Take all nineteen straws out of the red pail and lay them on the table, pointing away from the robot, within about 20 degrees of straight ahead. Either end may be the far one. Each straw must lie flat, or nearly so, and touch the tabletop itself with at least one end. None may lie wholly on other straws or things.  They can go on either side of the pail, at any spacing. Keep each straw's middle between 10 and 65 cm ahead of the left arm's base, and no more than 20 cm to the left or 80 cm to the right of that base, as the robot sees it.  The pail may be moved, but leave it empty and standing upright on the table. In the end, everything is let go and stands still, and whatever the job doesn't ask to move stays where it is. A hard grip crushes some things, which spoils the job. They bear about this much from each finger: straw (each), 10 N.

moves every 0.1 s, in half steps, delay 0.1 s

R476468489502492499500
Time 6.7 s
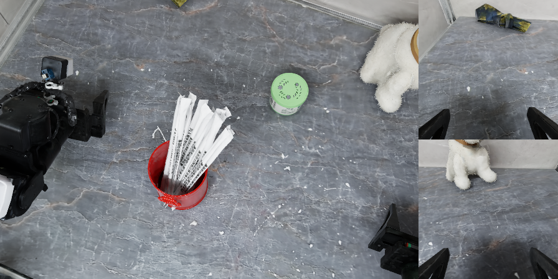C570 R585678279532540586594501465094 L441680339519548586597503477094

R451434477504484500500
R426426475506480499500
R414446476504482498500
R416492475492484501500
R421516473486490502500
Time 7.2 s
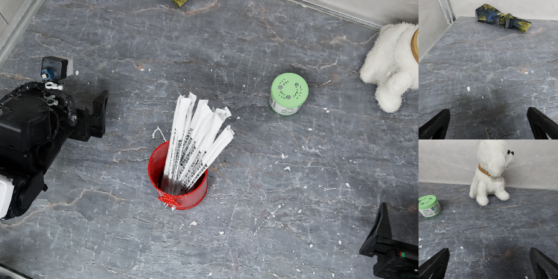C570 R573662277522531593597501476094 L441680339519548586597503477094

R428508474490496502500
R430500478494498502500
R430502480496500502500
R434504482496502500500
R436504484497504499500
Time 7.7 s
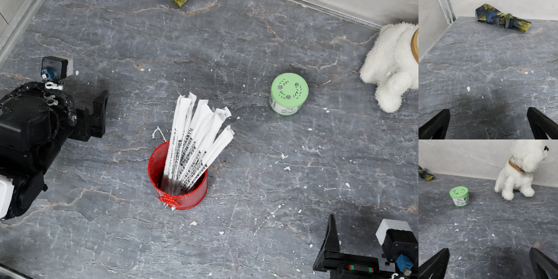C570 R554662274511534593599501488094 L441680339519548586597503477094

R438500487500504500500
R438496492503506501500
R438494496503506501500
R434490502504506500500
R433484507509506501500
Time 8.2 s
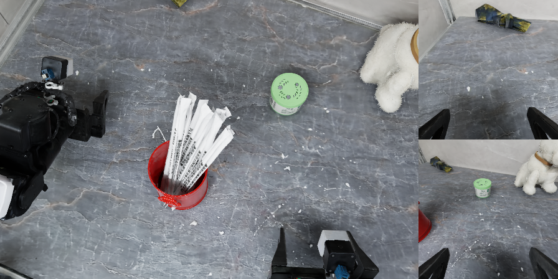C570 R535664271504536593600500495094 L441680339519548586597503477094

R434484508510506502500
R433486511510504504500
R429486513513504505500
R426486514513502505500
R424490515513502505500
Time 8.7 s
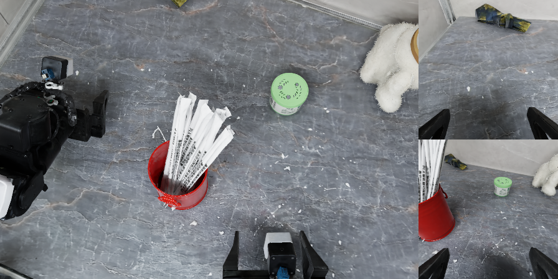C570 R520667271501536593600497500094 L441680339519548586597503477094

R423492518512500508500
R425494519512500508500
R426504521512498508500
R428510524511498506500
R432512525511496506500
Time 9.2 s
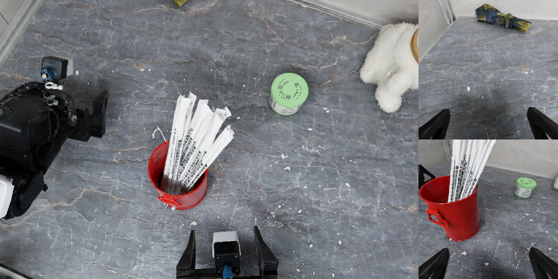C570 R503671273495533594600497506094 L441680339519548586597503477094

R450500519511498506500
R465500519511498506500
R474504522510498504500
R477512523508496503500
R478512520507496501500
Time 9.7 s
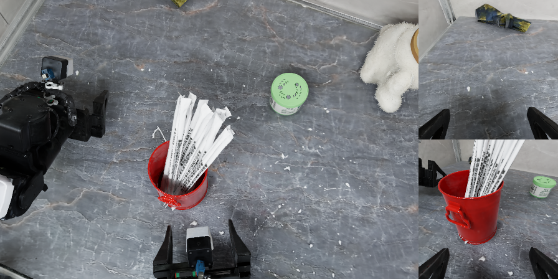C570 R495676276491530595600499509094 L441680339519548586597503477094

R477506518508496503500
R479502518508496503500
R483502516506496504500
R485502515505496502500
R486504517505496502500
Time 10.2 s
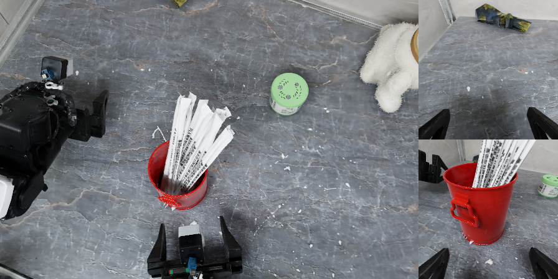C570 R491679277488529595599499512094 L441680339519548586597503477094

R487506516
R493502514
R496498510
R498494510
R498496510
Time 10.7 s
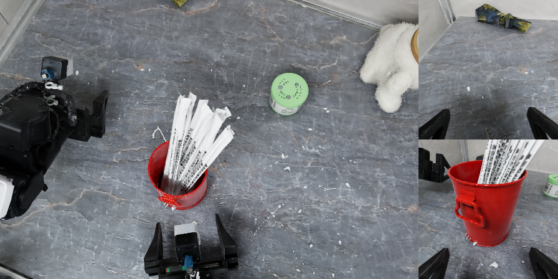C570 R490680278486528595599499514094 L441680339519548586597503477094

R499496509
R499498509
R499498509
R500502504
hold
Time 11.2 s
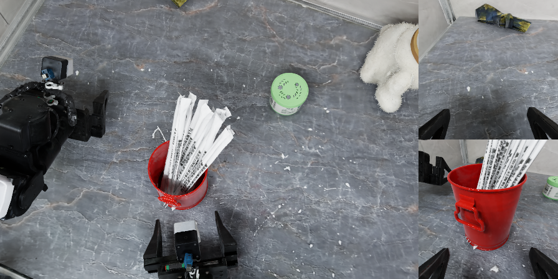C570 R490680279487527596599500514094 L441680339519548586597503477094

hold
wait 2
R497498519
R495494535
R493494549
R491500551
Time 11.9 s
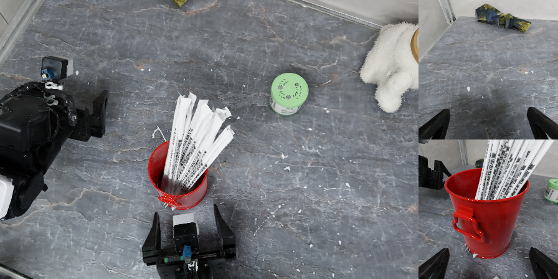C570 R489678283487525596599501513094 L441680339519548586597503477094

R491508545496496495500
R492514536493496494500
R494516527493496494500
R495514515494496496500
R497514512496496495500
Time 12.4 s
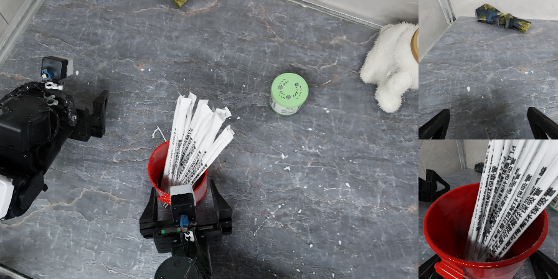C570 R488677292487525596599501513094 L441680339519548586597503477094

R497512512496498495500
R496510517496498495500
R496508517
R498510516
R499512513
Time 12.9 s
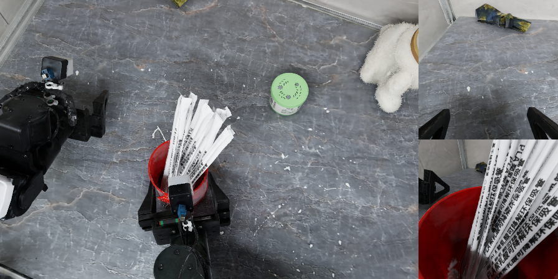C570 R487678296486525596599501514094 L441680339519548586597503477094

R499512509
R501512502
R502512499
R501512497
R501512497
R501512497
R501512497
R501512497
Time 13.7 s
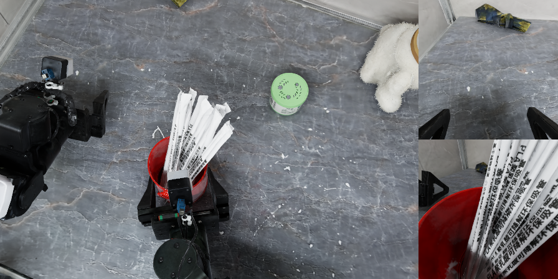C570 R487678297486525596599501514094 L441680339519548586597503477094

R501512497
R501512497
R501510497
R501510497
R501508497
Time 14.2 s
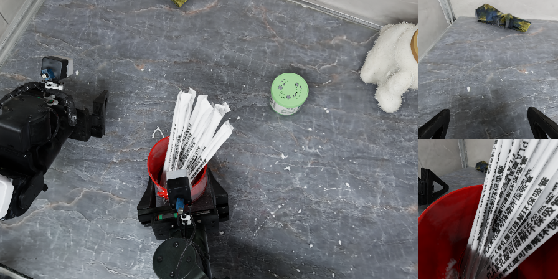C570 R487679297486527595599499515094 L441680339519548586597503477094

hold
R501488502504502505500
R501486502504502505500
R501486502504502505500
R501486502506502504500
R501486502506502504500
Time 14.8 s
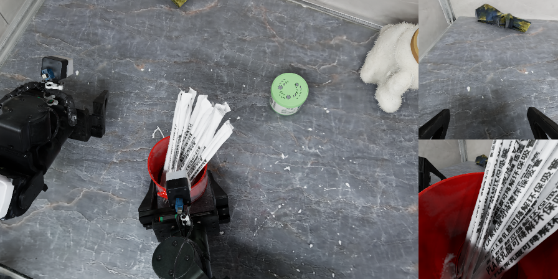C570 R487681297486529595599498515094 L441680339519548586597503477094

R501488502
R503494501
R502498499
hold
hold
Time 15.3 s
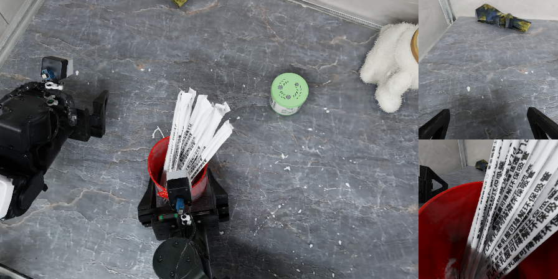C570 R487679297486526595599500515094 L441680339519548586597503477094

hold
R501502497497500499489
R502502499497500499489
R502502499497500499490
R499502498497500499491
R499502498497500499491
R500472489493492503490
R500444478489486509490
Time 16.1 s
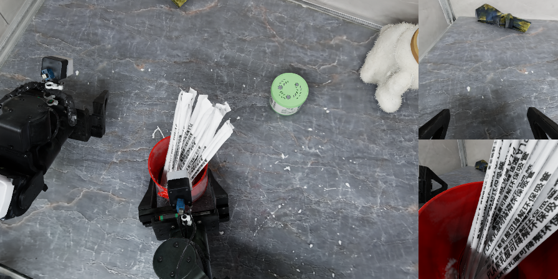C570 R487679297486527595599499514093 L441680339519548586597503477094

R497436462478476516490
R490432456475468524490
R485444454471466530490
R481464451467464529490
R479478457461468530490
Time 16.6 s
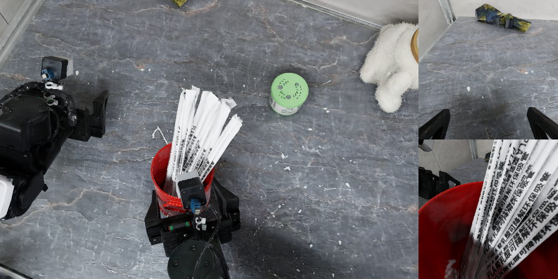C570 R489671290472539588596509526093 L441680339519548586597503477094

R480480463456472530490
R479476476455480532490
R476462490456488534490
R472452501457492536490
R475450502457494536490
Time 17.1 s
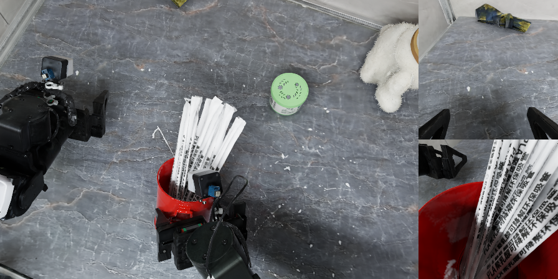C570 R489673284458561567590532528093 L441680339519548586597503477094

R478454499457496536490
R479462496454496535490
R479470496453496533490
R478476499453496533490
R480488498451494532490
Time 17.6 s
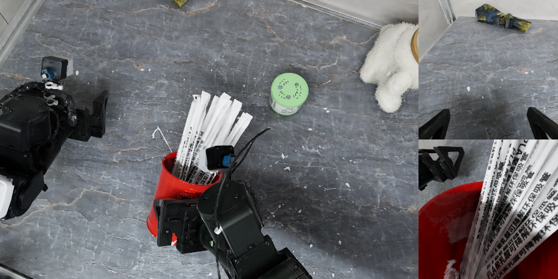C570 R489669284449570550585551515093 L441680339519548586597503477094

R481496495448494531490
R481496495449494533490
R479494496451494532490
R479492496451494534490
R479492496451494534490
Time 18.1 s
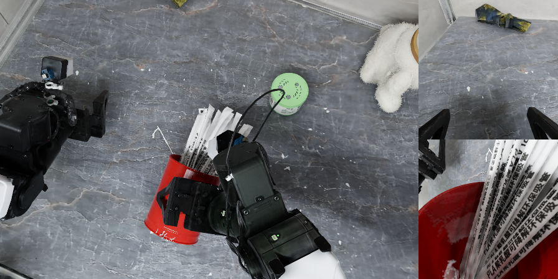C570 R489673284439575526576564492093 L441680339519548586597503477094

R479488496449494535490
R480486493449494535490
R480478493449496535490
R481472491448496535490
R483464492448496535490
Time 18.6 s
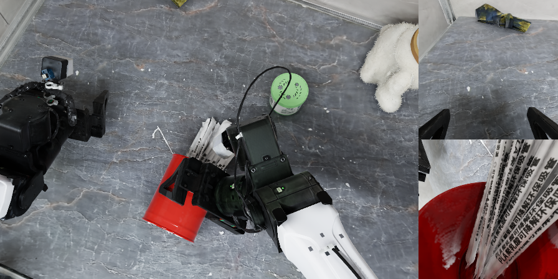C570 R488675285430571506567568472093 L441680339519548586597503477094

R484462494448496535490
R487462490451496534490
R487462486452496531490
R478466464460496528490
R471468447465496526490
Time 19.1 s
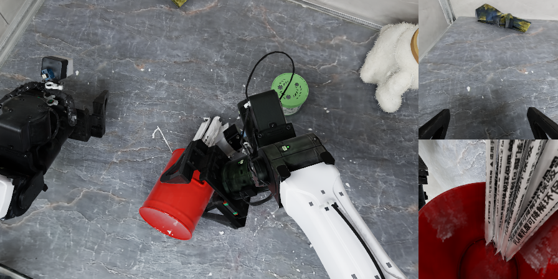C570 R488672286422562490559566454093 L441680339519548586597503477094

R465472432474496522490
R463472424480496519490
R455458426493496518490
R455448434499498518490
R455450441502498519490
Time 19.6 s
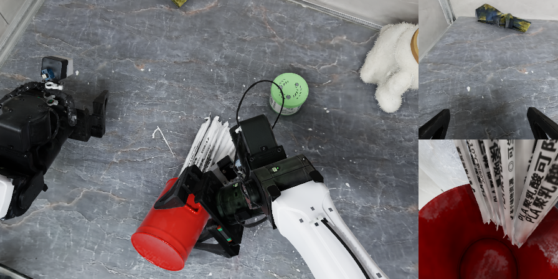C570 R484675274420557481557560444093 L441680339519548586597503477094

R458454448503498518490
R467456468505498517490
R468458470505498517490
R469458472505498517490
R470460465504498516490
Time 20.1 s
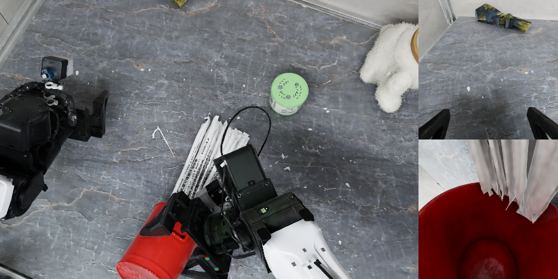C570 R480674264419556481555561443093 L441680339519548586597503477094

R473458477504498516490
R477460482504498514490
R481464486505498513490
R481468480503496512490
R480468478505496511490
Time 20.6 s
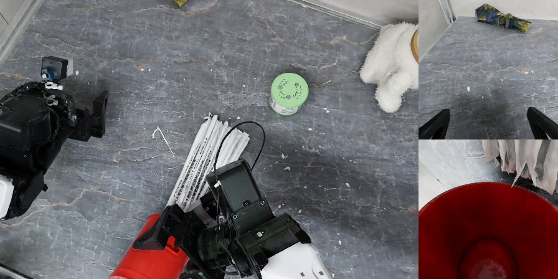C570 R477673260418555482554562443093 L441680339519548586597503477094

R481468480505496511490
R481468482505496511490
R483466486505496511490
R485468489505496511490
R488468492504496509490
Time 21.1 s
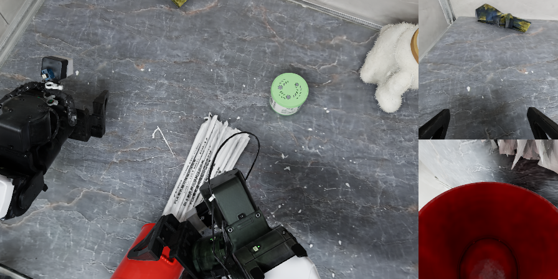C570 R476673256418554481554562443093 L441680339519548586597503477094

R490470496504496509490
R490470496504496509490
R490468496504496509490
R490468496504496509490
R490472496504496509490
R492478497504496509490
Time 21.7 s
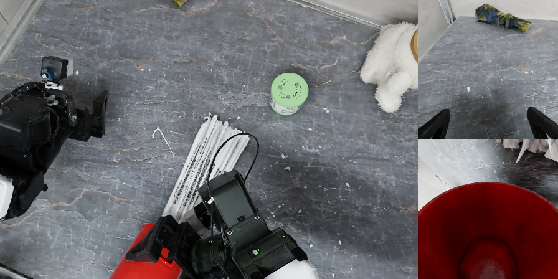C570 R475672256418554482554563444093 L441680339519548586597503477094

R495486498501498506490
R497492499
R497496499
hold
hold
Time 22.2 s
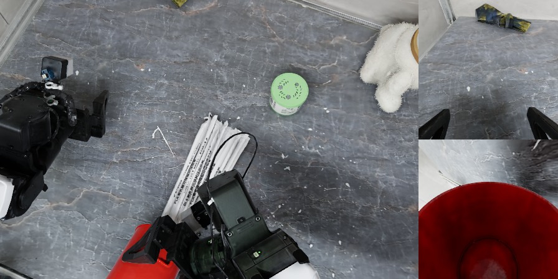C570 R474670256416551481552565445093 L441680339519548586597503477094

hold
hold
R501484502517498495490
R502470506532498489490
R507460512545498483490
R511462521552500478490
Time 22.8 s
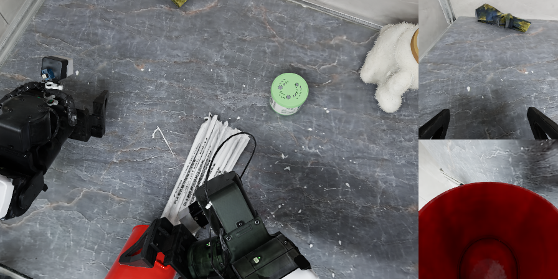C570 R474666255417553484553568450093 L441680339519548586597503477094

R519474533554502475490
R524488540554502473490
R529496547555502472490
R531496552557502471490
R533494558559502470490
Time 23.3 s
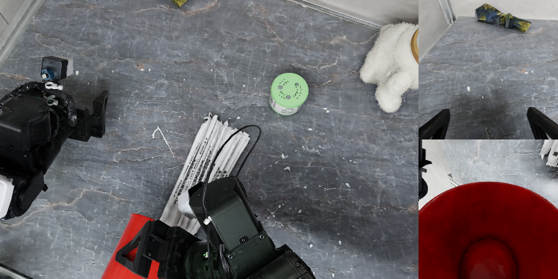C570 R476660259423563501561574473093 L441680339519548586597503477094

R533492562560502472490
R535492568560502472490
R536492574563502473490
R537494578563502473490
R539498581565502474490
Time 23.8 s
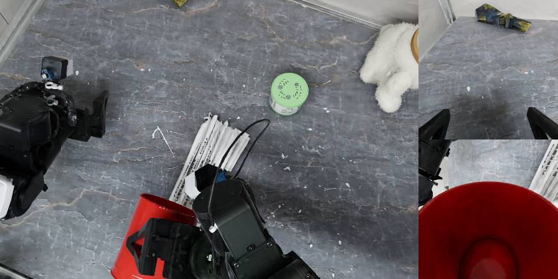C570 R481658268432570523571570499093 L441680339519548586597503477094

R543504580564502473490
R548510582564504473490
R549510584564504473490
R548506586565506474490
R545504585566506476490
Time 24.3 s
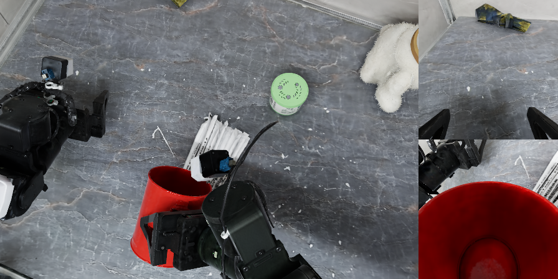C570 R486660278440567544579557522093 L441680339519548586597503477094

R542504584568506475490
R541506580568506475490
R538508579568506475490
R537514578566506476490
R536522574565508474490
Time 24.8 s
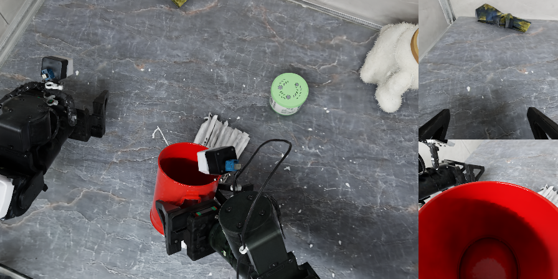C570 R490661286444556562583540539093 L441680339519548586597503477094

R534528566563508475490
R532524560566508476490
R529520553567508478490
R527514549569510477490
R529514538554512484490
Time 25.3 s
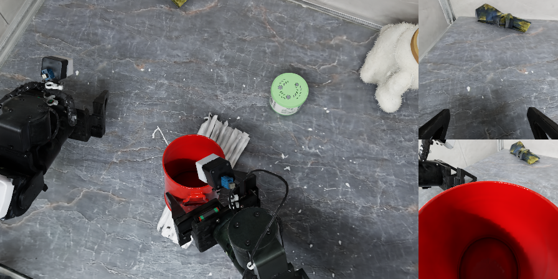C570 R493670292448541575585515550093 L441680339519548586597503477094

R530514529540512492490
R535512520527512497490
R543516514519512498490
R528520519514512498490
R507524521510510498490
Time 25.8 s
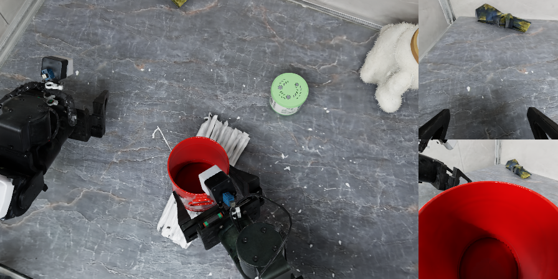C570 R496674294450529581586503551093 L441680339519548586597503477094

R483524527507510497490
R473520533507510497490
R489520524505510496490
R517522514503512497490
R551524502500514496490
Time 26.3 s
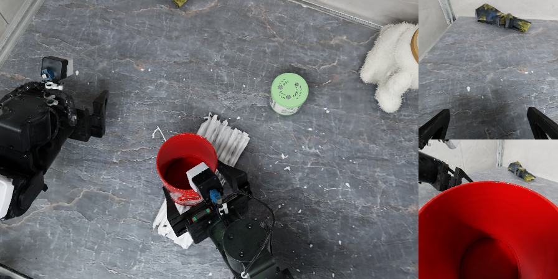C570 R490676297449527582585502553093 L441680339519548586597503477094

R565528494498512496490
R565528494498512494490
R560530494495512493490
R553532493494512492490
R533534497492510492490
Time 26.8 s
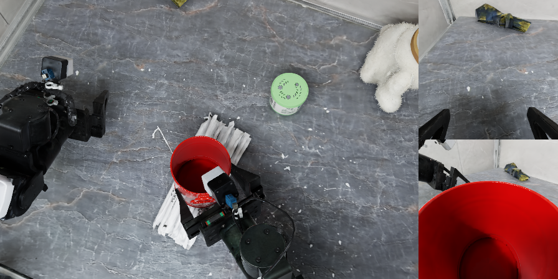C570 R496676295449525582585502552093 L441680339519548586597503477094

R521536504492510492490
R510538509492510491490
R508536509492510491490
R507538512492512491490
R505540513492512492490
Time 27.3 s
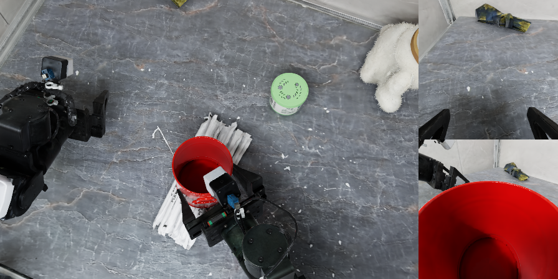C570 R496676296450526582586502552093 L441680339519548586597503477094

R504540514492512492490
R502540514492510492490
R505540513492510492490
R510542509492510492490
R514540507492512492490
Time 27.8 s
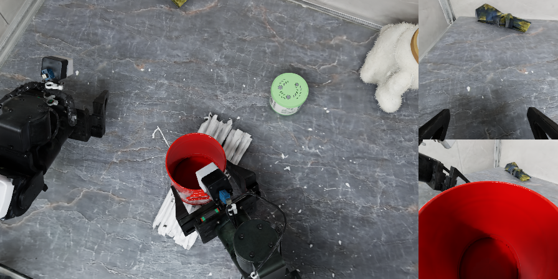C570 R494676297450526582586501552093 L441680339519548586597503477094

R514540507492512492490
R516540506492510492490
R516540506493510494490
R517540504493510494490
R515538500491508493490
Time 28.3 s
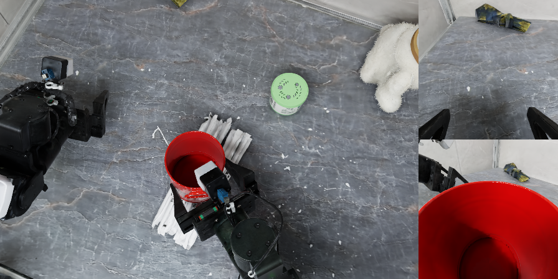C570 R494676298451525583586501550093 L441680339519548586597503477094

R514538496489506494490
R513538495488504492490
R513538495488504492490
R513536495488504492490
R510536493488504492490
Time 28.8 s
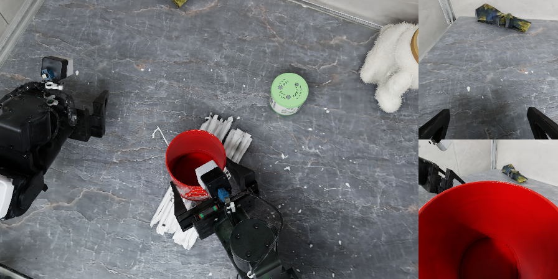C570 R494676298452524584587501549093 L441680339519548586597503477094

R510534493491502493490
R510534493491502493490
R509534492489502494490
R509534492488502492490
R509534492488502492490
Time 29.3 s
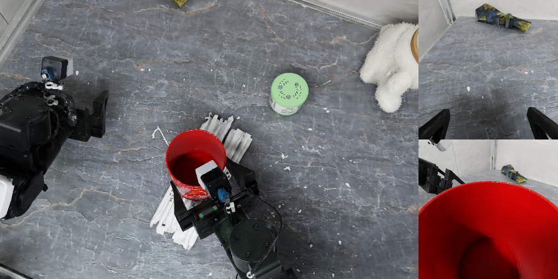C570 R494676299453524585587501548093 L441680339519548586597503477094

R509534492488502492490
R509534492489500494490
R489534500489500494490
R469534509489500494490
R460534513488500492490
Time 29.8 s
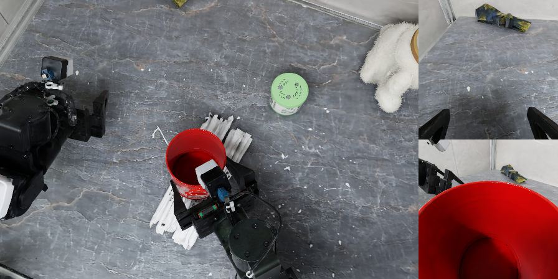C570 R493676300454524585588501548093 L441680339519548586597503477094

R457536505488500492490
R497538484488496492490
R537540465486494493490
R542540460486494493490
R557538454486492493490
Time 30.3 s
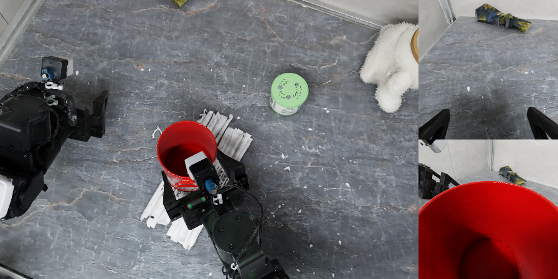C570 R491676302456523587589501545093 L441680339519548586597503477094

R565540453487492490490
R557536456487492490490
R547530463488494492490
R534530468489494494490
R510528478489494494490
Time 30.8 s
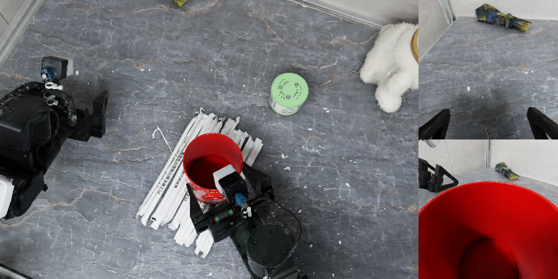C570 R501677297455524586589501546093 L441680339519548586597503477094

R495528487489494494490
R480526493487494495490
R474526496487496495490
R474526496490496496490
R473524494490494496490
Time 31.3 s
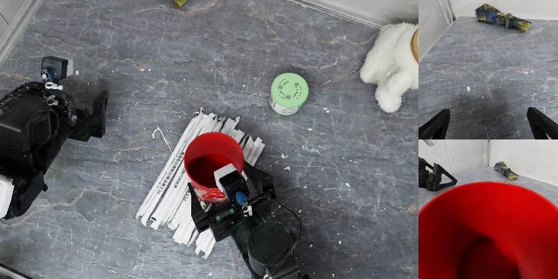C570 R501677298457526586589500545093 L441680339519548586597503477094

R473524492490494498490
R470524491490492498490
R470524491490492498490
R472522490492492497490
R479522487490492498490
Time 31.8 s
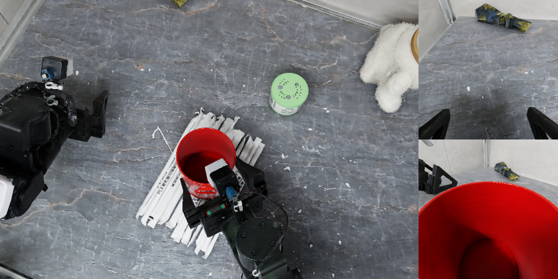C570 R498677300457526587590500544093 L441680339519548586597503477094

R483522486490492498490
R485524485490490498490
R485522485492490497490
R485522485492490497490
R485522485490490498490
R487522484492492497490
R487522484492492497490
R487522484492492497490
R487522484492492497490
R463522494492492497490
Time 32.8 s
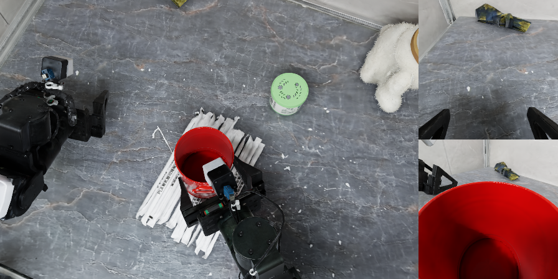C570 R497677300458526587590500544093 L441680339519548586597503477094

R441522505492492497490
R430522510490492498490
R437524510492494497490
R487524490491496495490
R527524477491498495490
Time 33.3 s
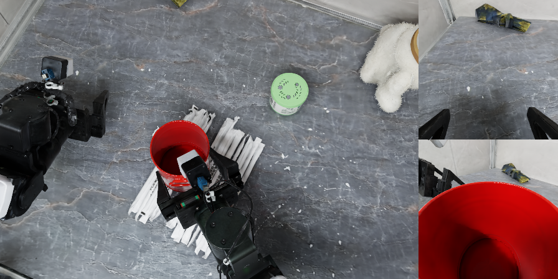C570 R487677303455526586589500546093 L441680339519548586597503477094

R564524462491498495490
R583524454490498496490
R577524461491498495490
R577522467491500495490
R575520468491500495490
